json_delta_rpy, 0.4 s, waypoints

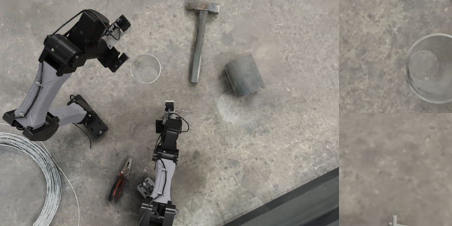R 272 16 45, 45 52 -72, 75 -66 -1, 2. L 274 273 313, 45 1 -89, 0 -100 0, 92. Camera 241 -27 1134, 3 4 -100, 76 -65 0

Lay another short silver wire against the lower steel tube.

{"right": {"position": {"x": 2.5, "y": 2.3, "z": 12.3}, "rotation": {"roll": 0.2, "pitch": 0.0, "yaw": 0.3}, "grip": 0.00}, "left": {"position": {"x": -0.1, "y": -0.1, "z": 0.1}}}
